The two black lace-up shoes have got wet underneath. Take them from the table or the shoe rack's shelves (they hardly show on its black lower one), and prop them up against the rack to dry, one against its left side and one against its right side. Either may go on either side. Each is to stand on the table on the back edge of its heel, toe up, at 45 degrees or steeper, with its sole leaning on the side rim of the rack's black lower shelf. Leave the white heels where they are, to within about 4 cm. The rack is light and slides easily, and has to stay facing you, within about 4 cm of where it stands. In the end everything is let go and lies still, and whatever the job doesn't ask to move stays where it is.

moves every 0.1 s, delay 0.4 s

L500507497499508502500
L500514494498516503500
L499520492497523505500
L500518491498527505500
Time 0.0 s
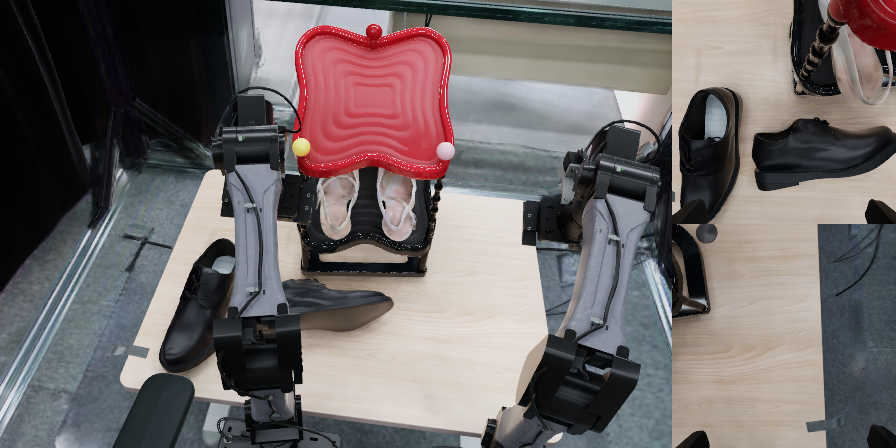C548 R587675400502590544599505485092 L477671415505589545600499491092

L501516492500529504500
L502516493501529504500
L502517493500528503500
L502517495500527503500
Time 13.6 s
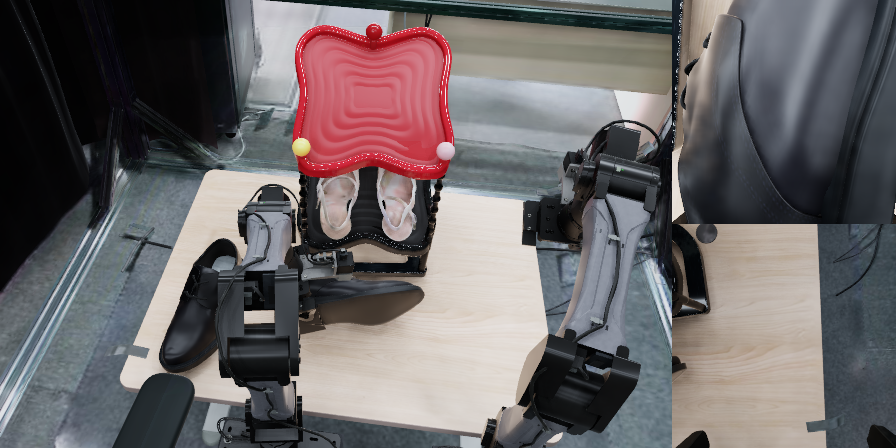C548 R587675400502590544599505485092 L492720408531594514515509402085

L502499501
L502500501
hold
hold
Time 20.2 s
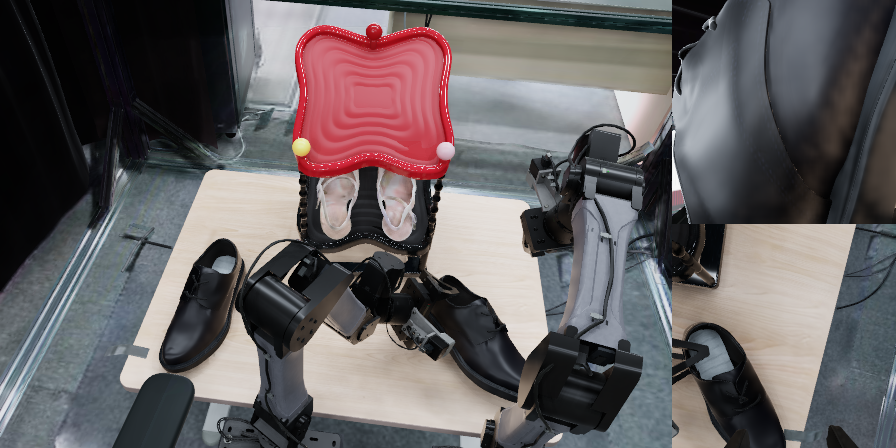C548 R583680401499591542599494516046 L556727403586544526466587466092

R483513508500476495500 L456505487488497509500
R487511506500481497500 L466512484487499509500
R487512506500481497500 L466511486486497509500
R486514507499480497500 L464506489487495508500
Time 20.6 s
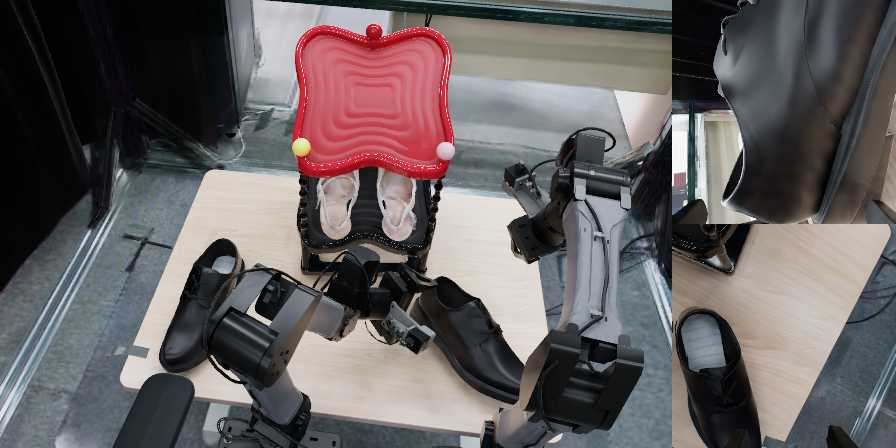C548 R580684402495591540591487539046 L545721404585544531468587463092

R486512506499483498500 L472499492491497506500
R486513506499482498500 L471493494492496505500
R485514505499481498500 L468493494491495506500
R487513504499484499500 L473493494493496505500
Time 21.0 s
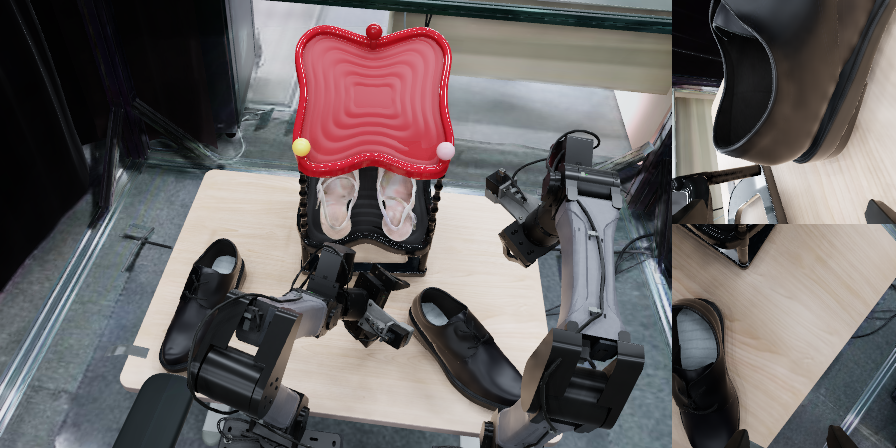C548 R578687403493592539582482555046 L533724404577554533467579448092

R486514504499482498500 L471492493493496505500
R485515504499480497500 L467493492491494507500
R486513503499484498500 L472493493494495506500
R486514504499483498500 L471491493494495506500
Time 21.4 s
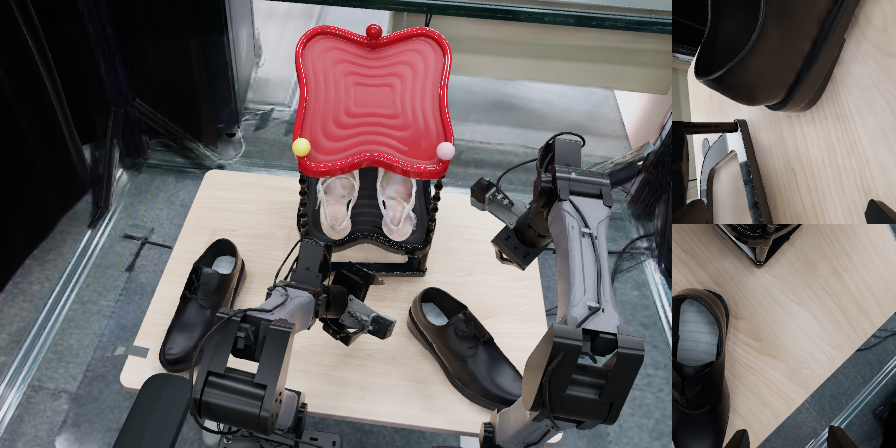C548 R576690404491592537571479567046 L522724405569562537470571437092

R486515504499481498500 L466491492492493507500
R487513503498484499500 L470491494493495506500
R486515502498483498500 L470489495493494507500
R485515502498482498500 L468490494490494507500
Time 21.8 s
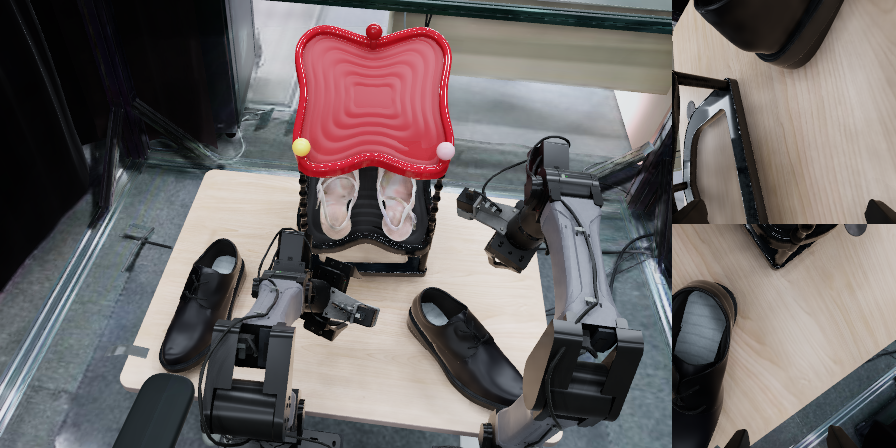C548 R574692405490593535559477578046 L513723407562568539474565428092

R487514501498484499500 L471492494491494506500
R487515502498483498500 L470490498490494506500
R487515501498483498500 L470489499489494506500
R486515501498483498500 L471488501489494506500
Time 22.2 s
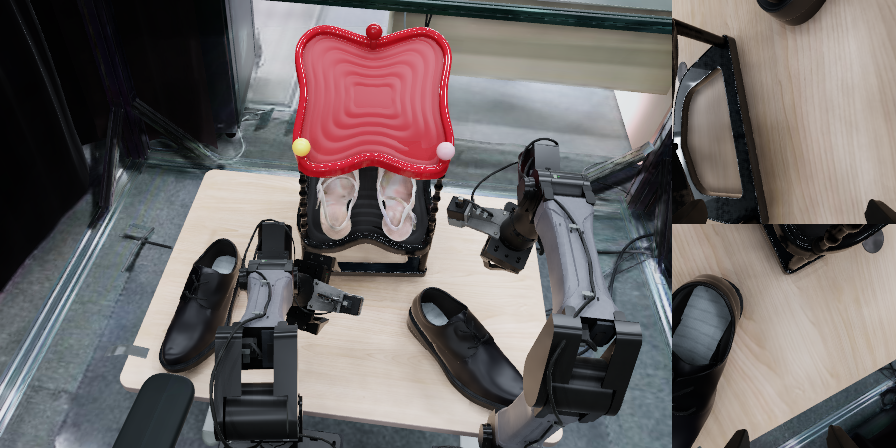C548 R572695406488594533545475586046 L502721409553573543481559422092

R487515500498483498500 L471485503490495505500
R488516500498483498500 L471485503489495505500
R488516499498483498500 L471485505489495505500
R487516500498483498500 L471484507489496505500
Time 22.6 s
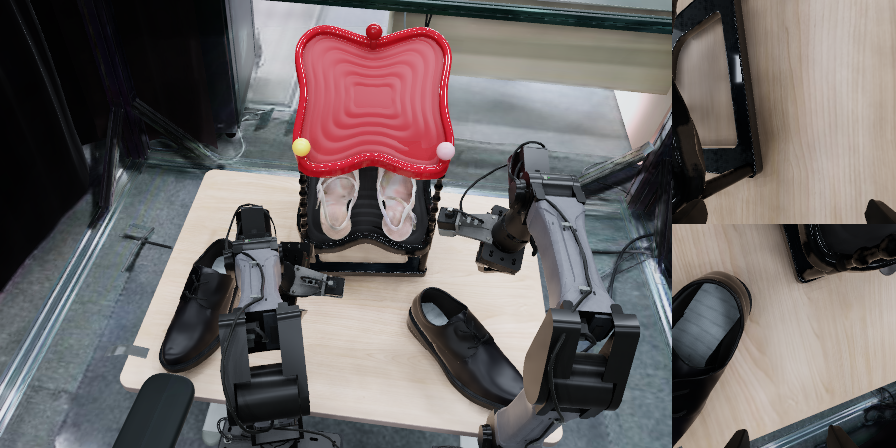C548 R570698407487594532533474591046 L493719412544579543488553416092

R487516500498483498500 L470485506489496504500
R487516499498483498500 L471486505489496504500
R487517498498483497500 L470488505488497504500
R487517498497483497500 L470489505488497503500
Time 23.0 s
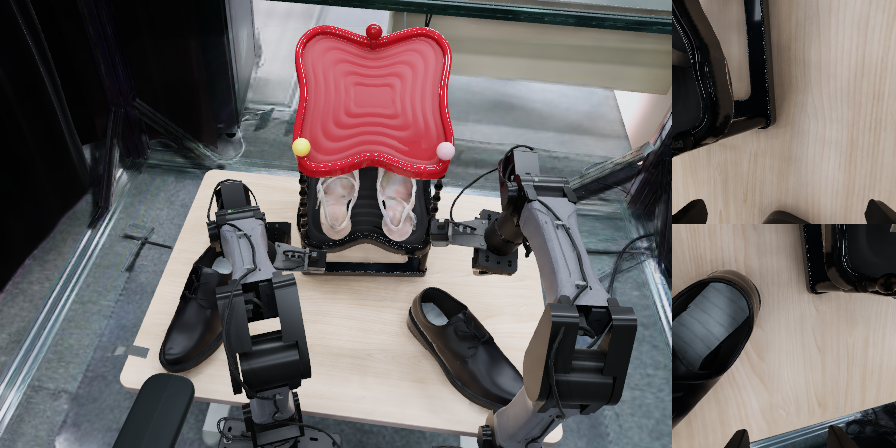C548 R568701407486595529516473595046 L480714420534585541496545411092

R488517498497483497500 L470490505488497503500
R490517499497484497500 L469494504489497503500
R491518497497484497500 L470497504489498503500
R490517497498484496500 L469499505489498503500
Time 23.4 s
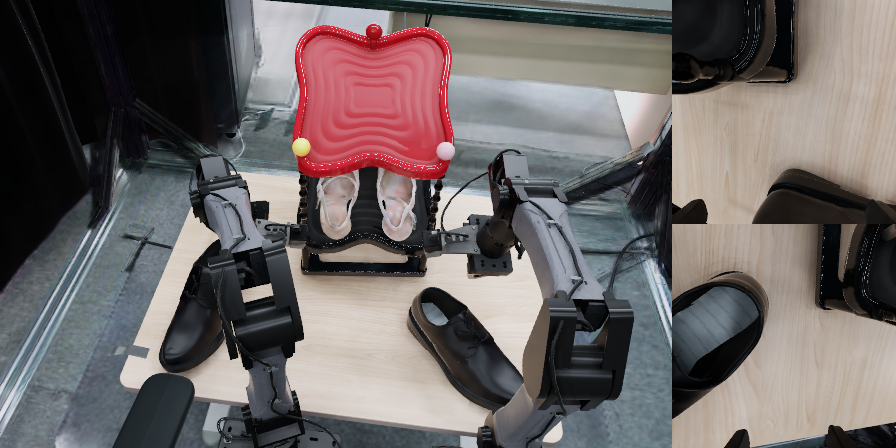C548 R565704408485595527500472596046 L469710428525589538502539408092

R492514496497487497500 L480500498490500502500
R493513497497488497500 L484504494491501501500
R495513497497489497500 L487506491491501500500
R494513496497490497500 L485507493492501499500
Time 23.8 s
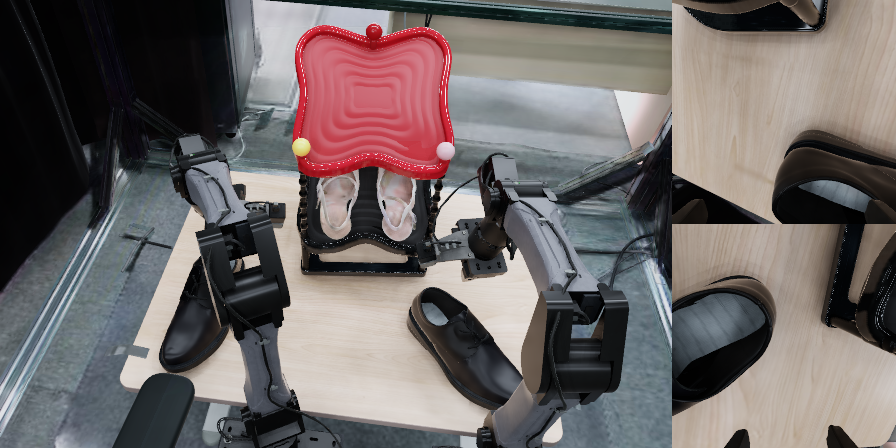C548 R563707409485596525486473595046 L458708435519592535507534406092

R495513495497491497500 L486507493493501499500
R496513495497492498500 L489505492494502499500
R497512495496493498500 L493502492494503499500
R497511495496495498500 L496500491495504499500
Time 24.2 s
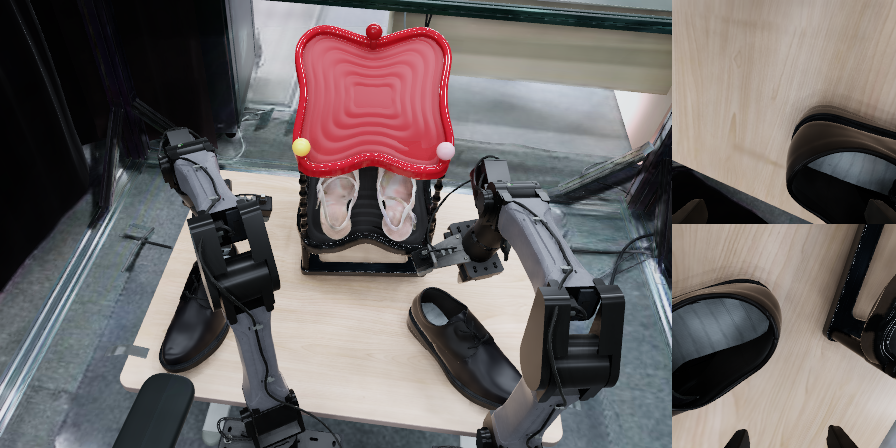C548 R562709410484596524473473592046 L450711440514594531511529405092

R496512494496494498500 L500498489495504498500
R495513493495494498500 L503498487495505498500
R494515492495493498500 L503497487496505498500
R494516492494493498500 L504497487496505498500
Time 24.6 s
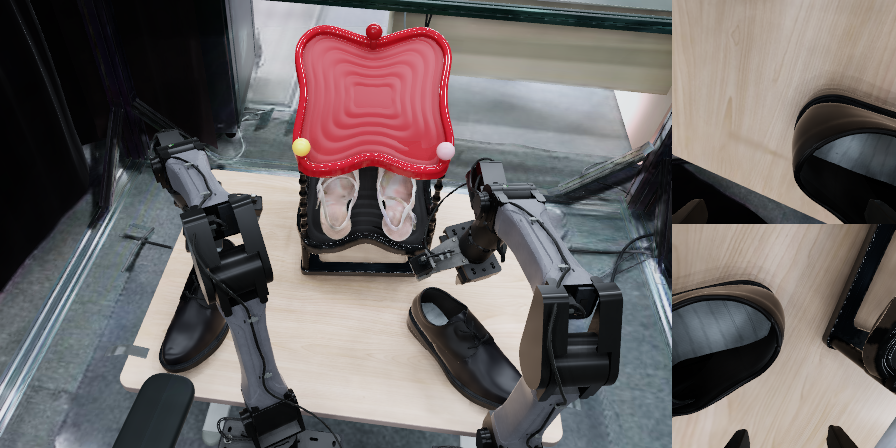C548 R561711411484596523466473590046 L445714442512595529514527405092

R495515492494494498500 L504497487496505498500
R497513493495496499500 L504497489496504498500
R498511493496497499500 L504498491497503498500
R499509493496498499500 L505499493497502498500
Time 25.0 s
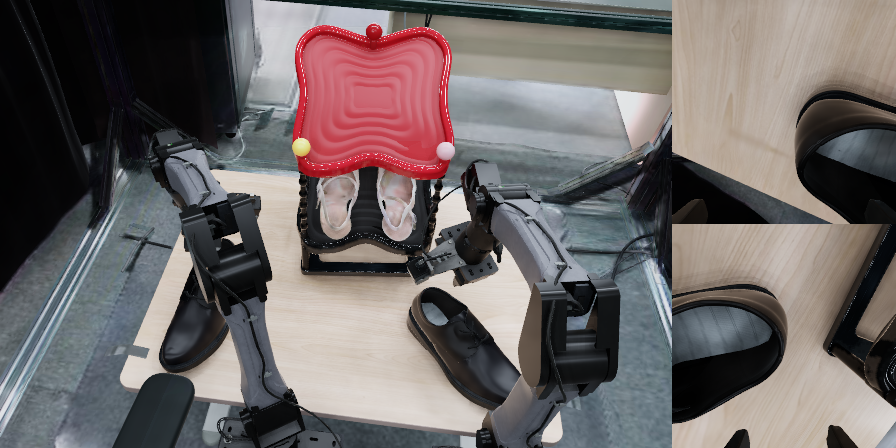C548 R559712411484596522461474588046 L444714442512595528514527405092

R499508493496498499500 L504501495498501498500
R499507493496498499500 L503500498
R499507493496499499500
R499507493496499499500
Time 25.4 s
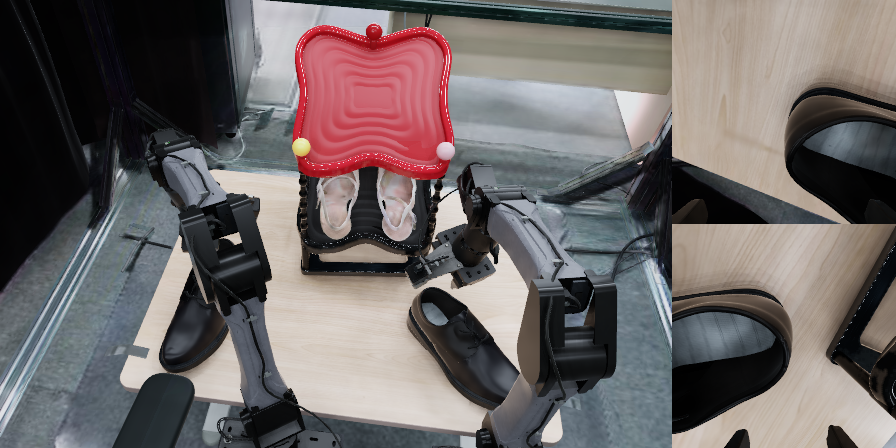C548 R559714411484597521459475587046 L444713440513596526511525404092

R500506494496500500500
R500503496
R500501497
R500500497
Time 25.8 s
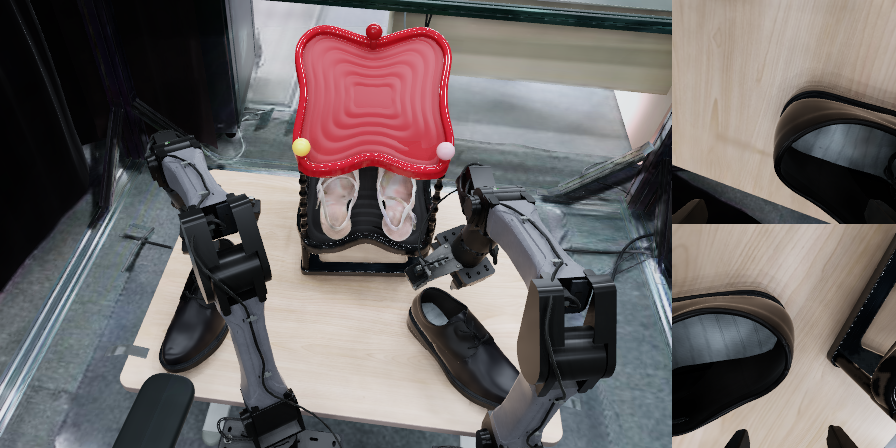C548 R558714410485597520457475587046 L445713438514596524511522403092

R500500497
R500500497
R500500497
R500500497
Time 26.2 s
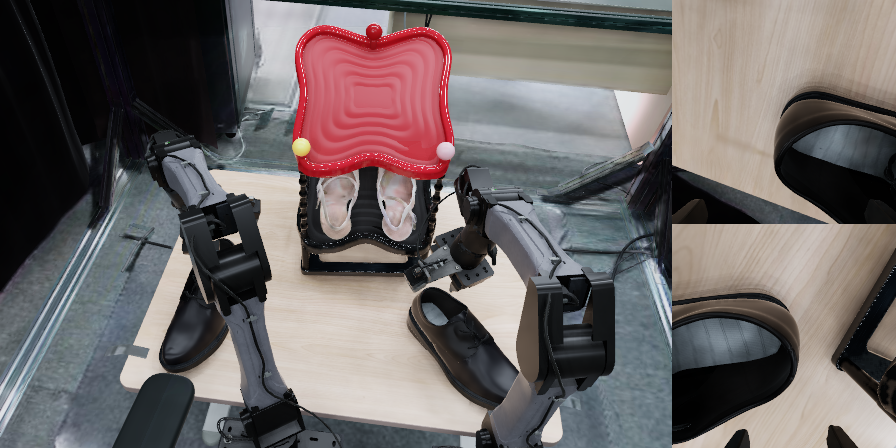C548 R558715410485597518457477587046 L445713438514596524511523403092

hold
hold
hold
hold
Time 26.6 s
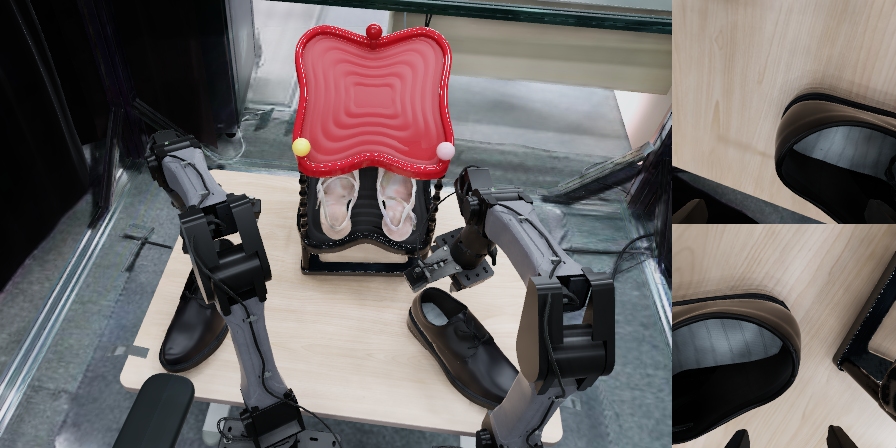C548 R558716410485597518457477587046 L445713438515596524511523403092

hold
R492503501501498501500 L500507504500502500460
R485507501502496501500 L501513507500504500460
R481512504503495502500 L501518510501504501474
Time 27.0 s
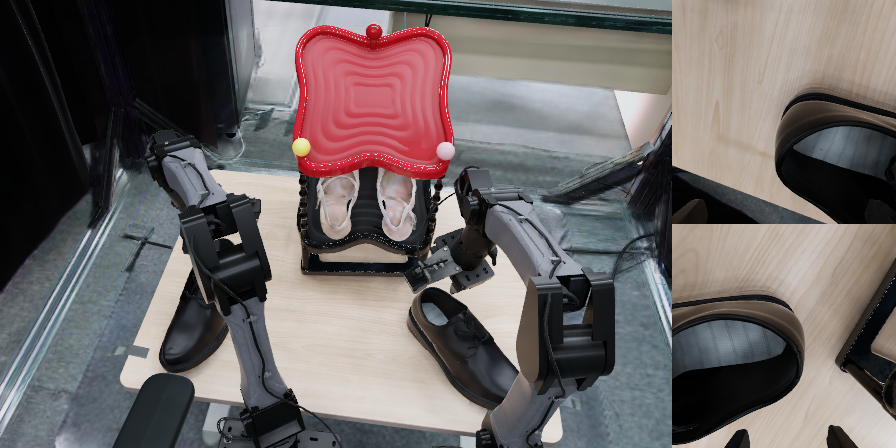C548 R558716409485597517457478588046 L445713438515596524511523403092

R479514510505496502500 L501520513502503502493
R484517516506498502500 L502521513503503502500
R487519518506500502500 L504525510502502501500
R490520517506502502500 L506528508
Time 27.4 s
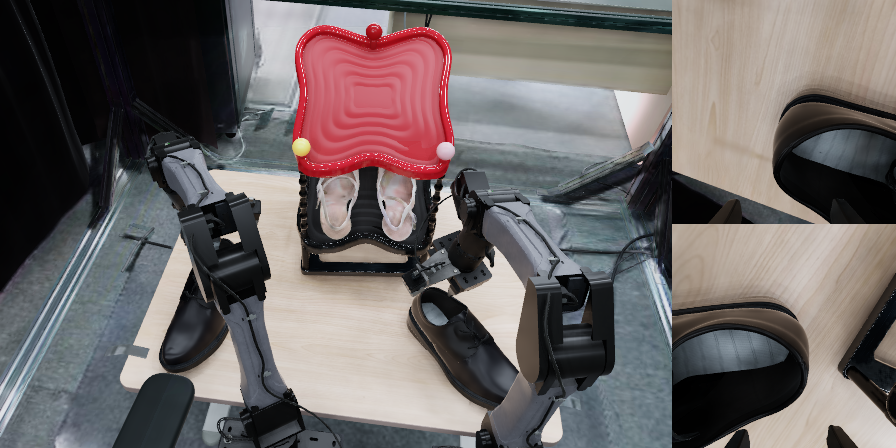C548 R557717408485598515455480587046 L445715439516596523511521403051

R492518517506502502500 L507525507
R493514516506502502500 L506521507
R494511514505502502500 L506518505500501501500
R494508511504502502500 L506516502
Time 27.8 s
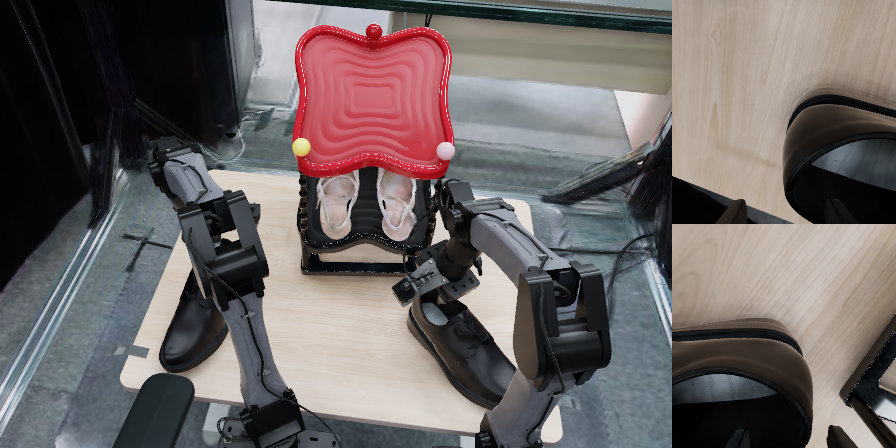C548 R553722408484598514451480585046 L444719441515596525510523403046

R494507509503501502500 L507516499498501500500
R494508507502501501500 L507516498
R495509506 L506516498498501499500
R495509505 L507517497
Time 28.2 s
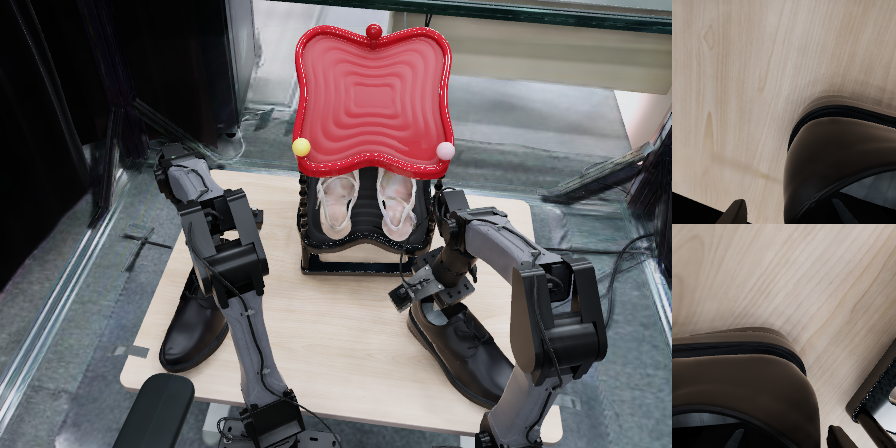C548 R552729409484598514451480585046 L445724443515596525508524403046

R496506507502502501500 L506514498
R496503508503502501500 L506512498
R496501509503502502500 L505509500
R496499509504501502500 L505509499
